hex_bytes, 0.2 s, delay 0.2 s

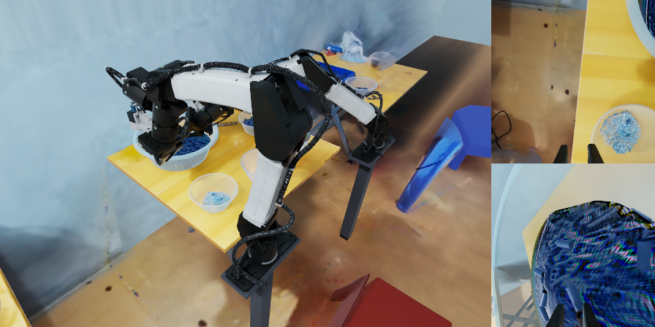R -212 595 916, -74 66 13, 66 70 28, 15. L -210 484 626, -25 95 19, 60 0 80, 16. Camera 676, 0 62 78, 100 0 0

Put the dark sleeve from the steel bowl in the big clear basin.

8257AC7B0800800800D80800800800800800800D82
